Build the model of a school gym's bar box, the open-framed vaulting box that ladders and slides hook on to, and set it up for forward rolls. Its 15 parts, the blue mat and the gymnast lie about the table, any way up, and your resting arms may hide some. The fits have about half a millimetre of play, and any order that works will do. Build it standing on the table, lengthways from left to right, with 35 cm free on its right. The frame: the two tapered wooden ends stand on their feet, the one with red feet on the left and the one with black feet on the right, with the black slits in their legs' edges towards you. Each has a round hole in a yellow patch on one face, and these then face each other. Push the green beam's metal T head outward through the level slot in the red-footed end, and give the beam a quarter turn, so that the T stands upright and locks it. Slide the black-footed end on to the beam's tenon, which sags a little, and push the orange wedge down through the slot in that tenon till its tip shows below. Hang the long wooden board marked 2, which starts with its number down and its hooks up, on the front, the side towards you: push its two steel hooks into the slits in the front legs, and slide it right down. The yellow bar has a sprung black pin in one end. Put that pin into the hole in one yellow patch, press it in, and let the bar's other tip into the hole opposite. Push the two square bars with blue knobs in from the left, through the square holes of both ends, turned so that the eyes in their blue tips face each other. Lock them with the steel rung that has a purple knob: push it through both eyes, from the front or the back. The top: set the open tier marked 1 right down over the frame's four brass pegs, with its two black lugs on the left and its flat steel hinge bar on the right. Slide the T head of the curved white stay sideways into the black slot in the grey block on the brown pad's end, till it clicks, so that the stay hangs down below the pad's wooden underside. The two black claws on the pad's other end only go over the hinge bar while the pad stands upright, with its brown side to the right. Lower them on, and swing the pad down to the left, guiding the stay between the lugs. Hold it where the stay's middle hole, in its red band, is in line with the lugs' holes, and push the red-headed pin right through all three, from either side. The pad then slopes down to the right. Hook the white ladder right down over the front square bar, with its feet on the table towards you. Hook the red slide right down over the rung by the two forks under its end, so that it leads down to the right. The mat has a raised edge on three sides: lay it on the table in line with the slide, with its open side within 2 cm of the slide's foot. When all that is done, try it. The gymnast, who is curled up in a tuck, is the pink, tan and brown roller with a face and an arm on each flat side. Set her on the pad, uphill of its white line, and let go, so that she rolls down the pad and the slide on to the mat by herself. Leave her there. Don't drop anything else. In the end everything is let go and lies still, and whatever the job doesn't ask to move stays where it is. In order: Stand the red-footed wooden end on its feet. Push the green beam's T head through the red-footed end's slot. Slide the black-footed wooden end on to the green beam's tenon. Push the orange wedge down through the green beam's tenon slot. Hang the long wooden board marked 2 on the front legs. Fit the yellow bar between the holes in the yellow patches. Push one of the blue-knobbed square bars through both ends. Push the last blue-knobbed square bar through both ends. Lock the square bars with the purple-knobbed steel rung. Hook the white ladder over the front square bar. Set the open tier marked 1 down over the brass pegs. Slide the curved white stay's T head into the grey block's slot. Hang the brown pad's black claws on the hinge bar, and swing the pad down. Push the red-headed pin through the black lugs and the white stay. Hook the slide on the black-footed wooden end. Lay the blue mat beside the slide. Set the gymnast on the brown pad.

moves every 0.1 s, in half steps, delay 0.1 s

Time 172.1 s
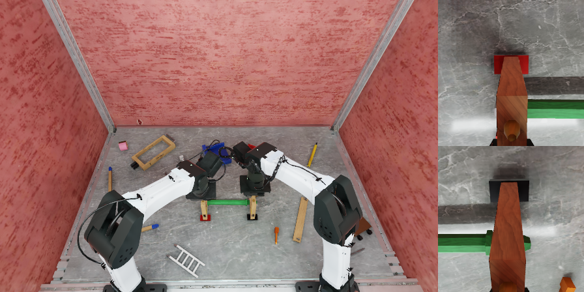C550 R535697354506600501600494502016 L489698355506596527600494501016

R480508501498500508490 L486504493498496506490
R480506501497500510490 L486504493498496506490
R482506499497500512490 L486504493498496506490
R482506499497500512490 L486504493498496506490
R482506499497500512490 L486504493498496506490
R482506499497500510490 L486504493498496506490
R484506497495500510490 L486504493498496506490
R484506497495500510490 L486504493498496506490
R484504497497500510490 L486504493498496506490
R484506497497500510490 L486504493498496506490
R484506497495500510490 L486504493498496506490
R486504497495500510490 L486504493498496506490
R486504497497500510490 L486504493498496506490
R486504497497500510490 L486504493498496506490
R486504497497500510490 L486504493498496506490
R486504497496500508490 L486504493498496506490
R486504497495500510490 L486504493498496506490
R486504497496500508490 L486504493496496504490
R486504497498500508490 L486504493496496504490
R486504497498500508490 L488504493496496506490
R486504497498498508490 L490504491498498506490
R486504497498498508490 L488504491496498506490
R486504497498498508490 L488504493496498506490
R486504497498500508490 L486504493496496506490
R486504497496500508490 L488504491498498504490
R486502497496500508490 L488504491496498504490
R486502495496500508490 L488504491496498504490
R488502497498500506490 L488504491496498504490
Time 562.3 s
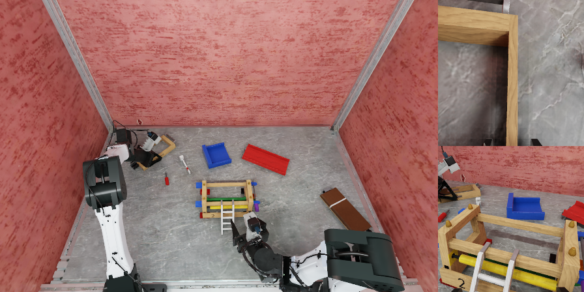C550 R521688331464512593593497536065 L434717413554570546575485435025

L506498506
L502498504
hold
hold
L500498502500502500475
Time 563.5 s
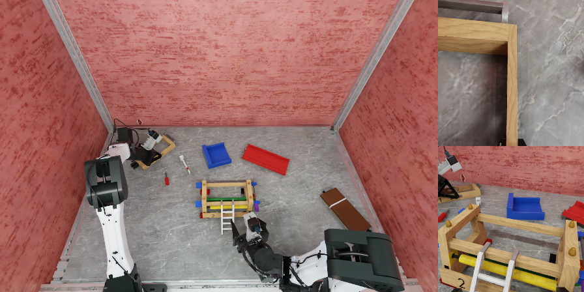C550 R521688331464512593593497536065 L435717415554570547574486434007

L500500496
L500500496
L500500496
L500502496
L500502496
L502502496
L502500496
L500502496
L500502496
L500502496
L502502496
L502502496
L502502496
L500502496
L500502496
L500502496
L502502496
L502500496
L502502496
L502502496
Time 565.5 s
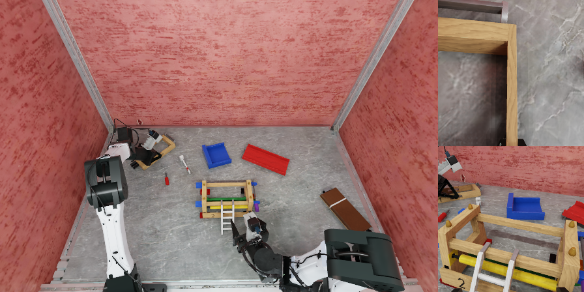C550 R521688331464512593593497536065 L435717415554570546574486434007

L502502496
L502502496
hold
L500492496
L500484498
L500464498
L502446500502500500494
L516420499506504500494
L530396498510506503494
L561372487512512503494
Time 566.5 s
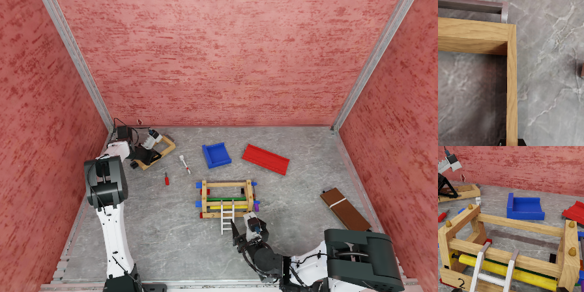C550 R521688331464512593593497536065 L436715413555572542573482434007

L589352483518518503494
L571368492520514501494
L565392486518514501494
L557420475512514501494
L562430467508514498494
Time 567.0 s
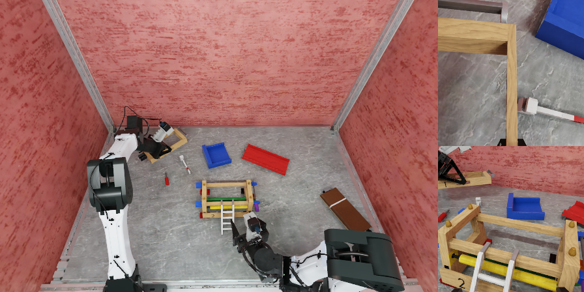C550 R521688331464512593593497536065 L450700411559571539566486426007

L550434473508512498494
L560426469512514499494
L566424466514514499494
L574422458512516499494
L558428469514514499494
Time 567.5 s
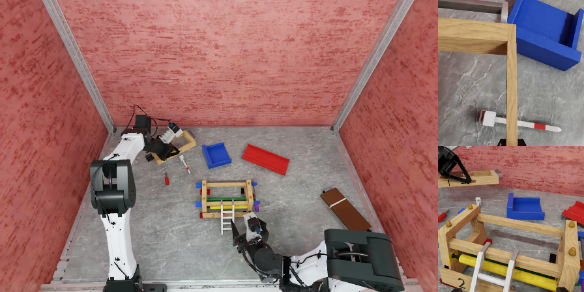C550 R521688331464512593593497536065 L461696404562572533560484421007

L558432467512514499494
L558438459512514497494
L565438449510516497494
L550440461512512497494
L556436461512516497494
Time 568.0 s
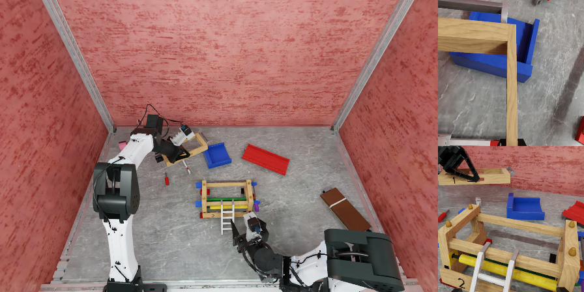C550 R521688331464512593593497536065 L472691397564572527553484416007

L557440455512516497494
L563442443510518497494
L549446453510514497494
L553444451512516495494
L551446447512516495494
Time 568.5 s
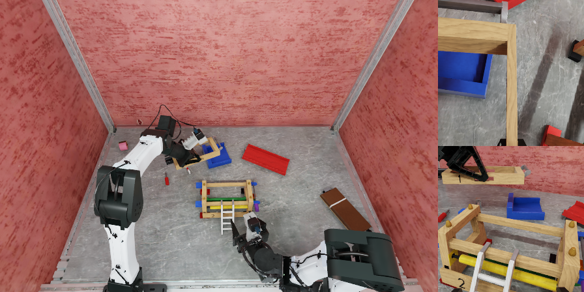C550 R521688331464512593593497536065 L485687388567572519542485410007

L558448435510518495494
L545448450510514495494
L549450447510516495494
L547454441510516495494
L552456427508518494494
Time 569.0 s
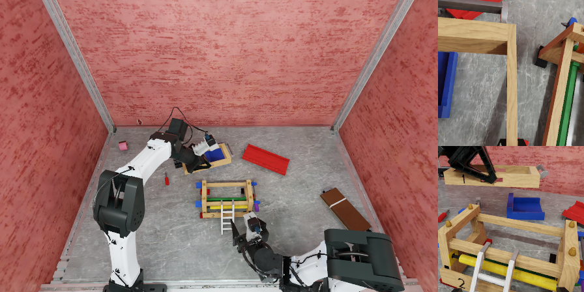C550 R521688331464512593593497536065 L495684378569572512532485407007

L541456442508516494494
L541456442510516493494
L539462438508516492494
L542464424508520494494
L535462442508516492494
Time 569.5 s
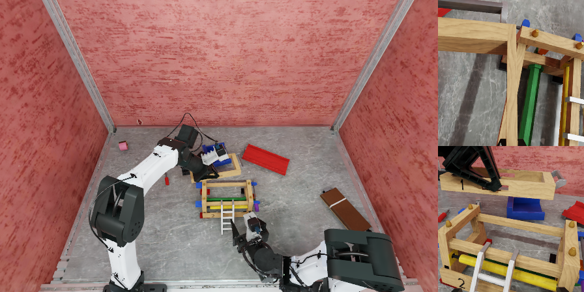C550 R521688331464512593593497536065 L503683366569572503522484404007

L533462442508516492494
L525468447508512492494
L521472447506512492494
L523472453506512492494
L522470461508510492494
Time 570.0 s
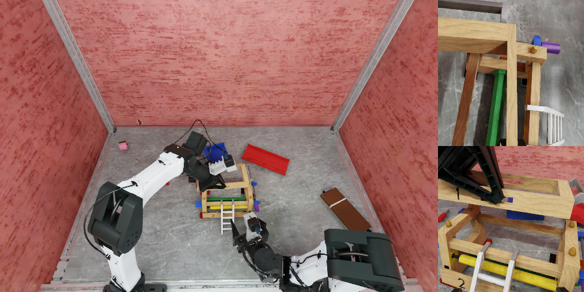C550 R521688331464512593593497536065 L509683355569573496513483402007

L514470473509508490494
L509470476509506490494
L509470480509506490494
L511470479509506490494
L511470477509506490494
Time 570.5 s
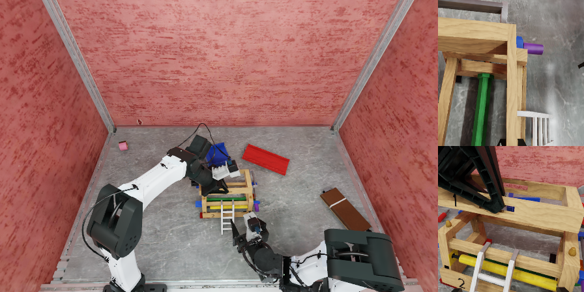C550 R521688331464512593593497536065 L511683350568573493509483402007

L511470475509506490494
L511470479509506490494
L509470484509504490494
L507470490509502490494
L504470494509502490494
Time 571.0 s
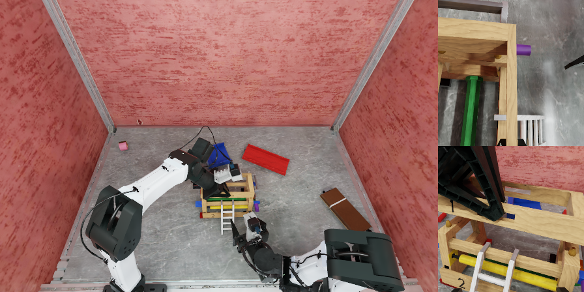C550 R521688331464512593593497536065 L512683347568573491506482402007

L504468496509502490494
L506468496509502490494
L506468496509502490494
L506468496509502490494
L506468496509502490494
L506468496509502490494
L506470496509502490494
L504480496506502492494
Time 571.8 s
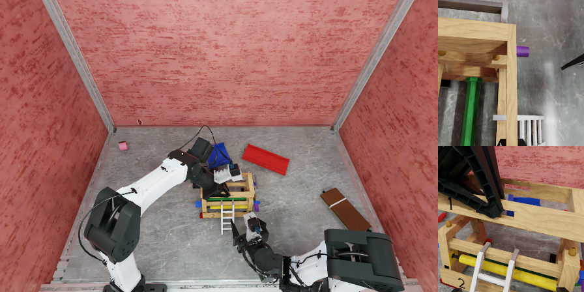C550 R521688331464512593593497536065 L512681347569572492506484401007

L504492498502502494494
L504500498
L504502498
L504502498
L504502498
L504502498
L504502498
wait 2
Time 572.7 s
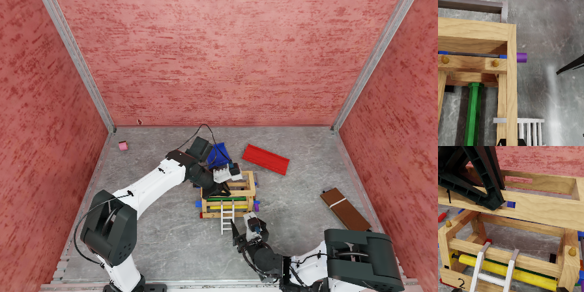C550 R521688331464512593593497536065 L513679346570571493505486401007

hold
hold
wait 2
L498508500
L498514502
L498514502
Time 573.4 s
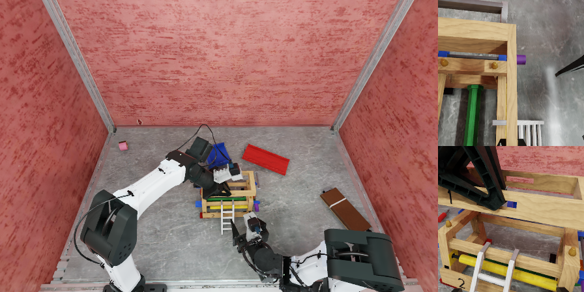C550 R521688331464512593593497536065 L513679346571570493504486401007

L498516504
L498518504
L498516504
L498518504
L500518504
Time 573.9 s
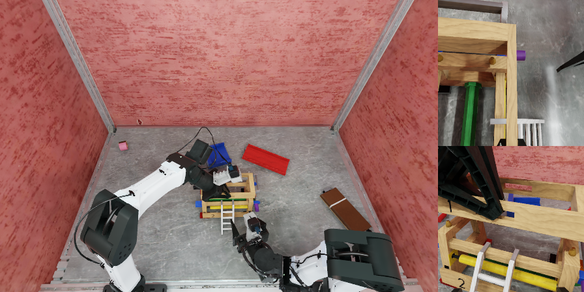C550 R521688331464512593593497536065 L513682346571570493504486401007

L498520504
L498522506500500500494
L498522506
L498520508
L498520508
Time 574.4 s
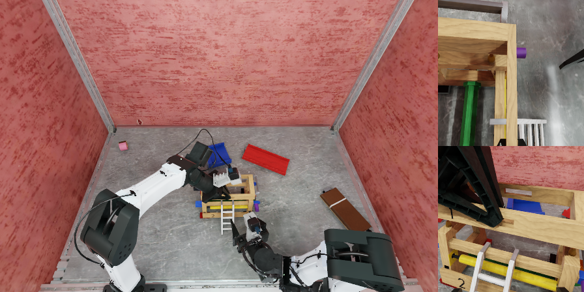C550 R521688331464512593593497536065 L513684346571570493503487401007

L498522508
L498526508
L498526506
L498522508
L498518508
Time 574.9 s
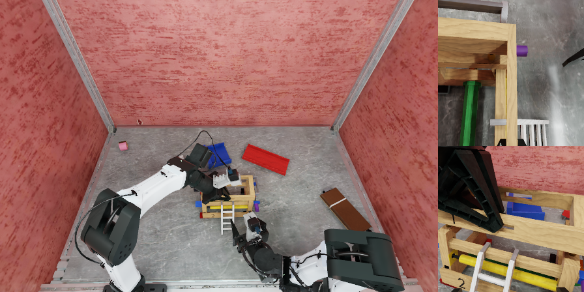C550 R521688331464512593593497536065 L513686346572570493502488401007

L498516508
L496516506
L496516506
L496516506
L496516506
L496516506
L496514506
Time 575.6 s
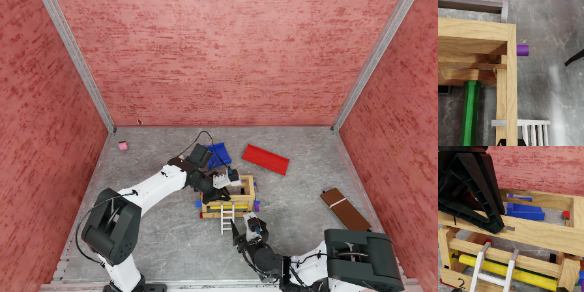C550 R521688331464512593593497536065 L513686346572570493502488401007

L496510504
L496510504
L498508504
L498506502
L498506502
L498506502
L498506502
L498506502
L498506502
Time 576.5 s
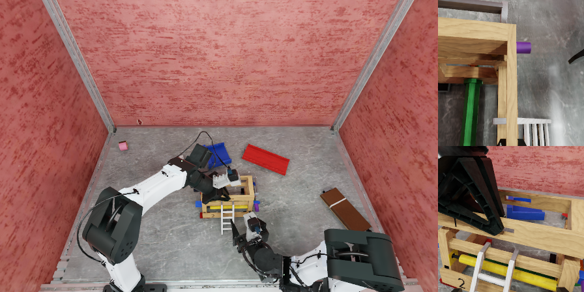C550 R521688331464512593593497536065 L512687346571570493503487401007

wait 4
L500502500
L500506500
L500508500
L500510500
L502508502
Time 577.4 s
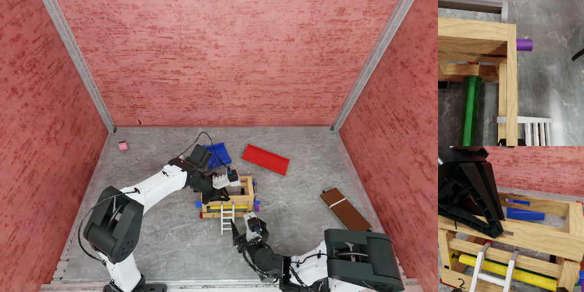C550 R521688331464512593593497536065 L512689346571570493503486401007

L502508502
L502508502
L500510500
L500514500
L500518500
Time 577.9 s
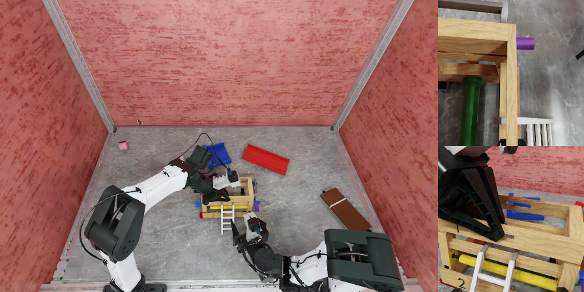C550 R521688331464512593593497536065 L512690347571570493503486401007

L498516500
L498512500
L498512500
L498512500
L498512500
L498512500
L498512500
L498512500
L498512500496500504494
L498512500494500506494
L498510500494500506494
L498512500494500506494
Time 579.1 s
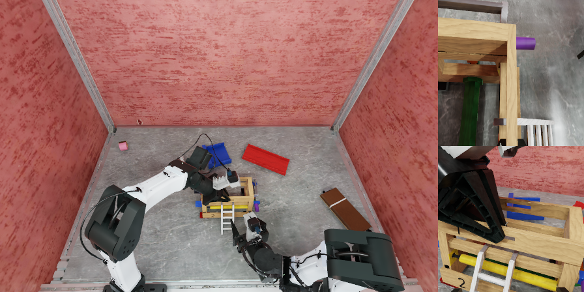C550 R521688331464512593593497536065 L513690347572569492503486401007

L498510500496500504494
L498510500
L498510500
L498510500
L498510500
L498510500
L500502502498500502519
L502494504500500500519
L504486504502500498516
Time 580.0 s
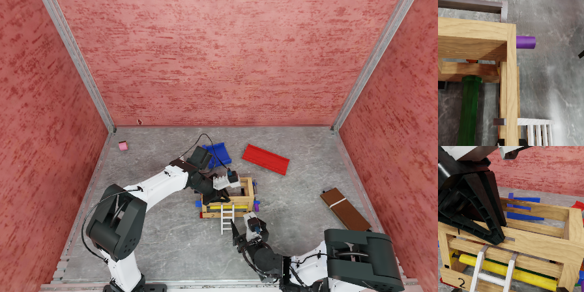C550 R521688331464512593593497536066 L513692347571570491503485401017

L504470506504500496500
L504468506504500496500
L504468506504500496500
L502468506
L500468504
L490460505
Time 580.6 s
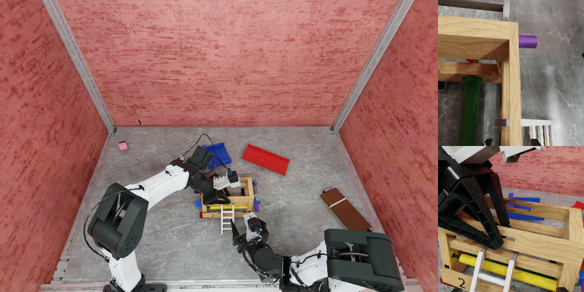C550 R521688331464512593593497536066 L513692347572569491502485401025

L482454505
L470442506
L462432504502498498500
L462426508500492502500
L461422516500484506500
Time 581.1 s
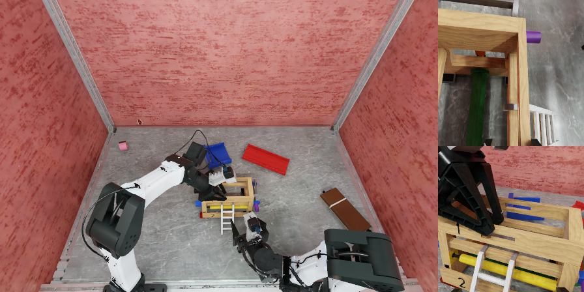C550 R521688331464512593593497536066 L508689349572569491504483401025

L464422530497474514500
L466428542495464520500
L464440544491454526500
L460454542486448527500
L456466544482444529500
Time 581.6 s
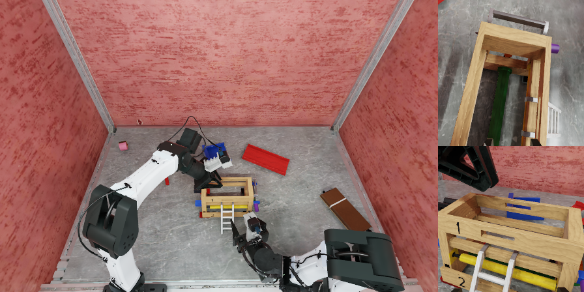C550 R521688331464512593593497536066 L504678357569573500519482403025

L451470545482442527500
L451476547482440527500
L449484545482438527500
L447486547483438525500
L447486547485436525500
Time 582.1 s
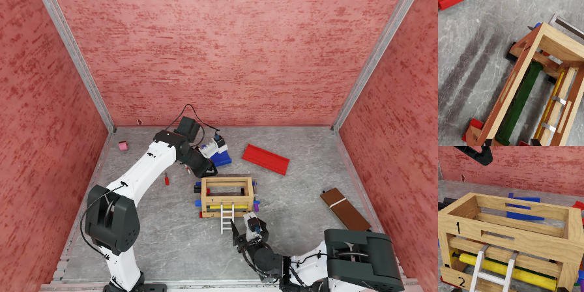C550 R521688331464512593593497536066 L499673366557581513549479416025

L445486547487436523500
L443486545489436523500
L441488545491436522500
L441490547493434520500
L439494547493434520500
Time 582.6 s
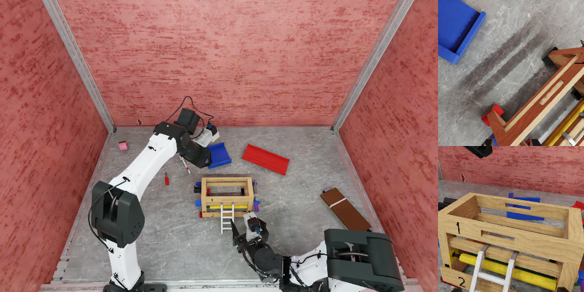C550 R521688331464512593593497536066 L493672375544587522573479435025

L439494547495434518500
L439498549497434518500
L437498547499432518500
L437502549499432518500
L437506549501432516500
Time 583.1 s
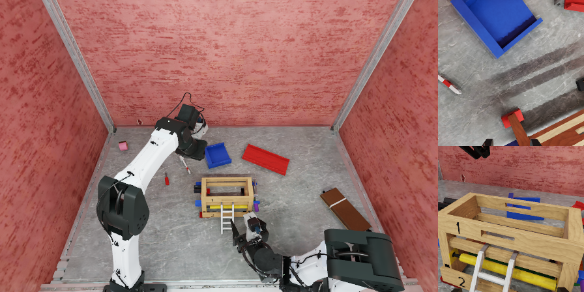C550 R521688331464512593593497536066 L486674384528591531592483465025

L435512549503432516500
L435514549505432516500
L437518553507432516500
L439518559511432517500
L437526559513432517500
